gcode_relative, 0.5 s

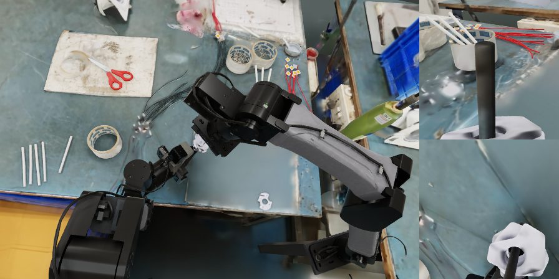R 354 24 183, 32 13 -94, -80 -50 -34, 39. L 356 44 91, 39 -92 -6, -92 -38 -12, 7. Camera 128 152 744, 35 -22 -91, -26 -96 13

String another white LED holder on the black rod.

T1 G91 G1 X0.9 Y0.3 Z-5.6 A-0.3 B0.6 C-0.2 S33.6
T2 G91 G1 X0.0 Y0.0 Z0.0 A0.0 B0.0 C0.0 S0.0
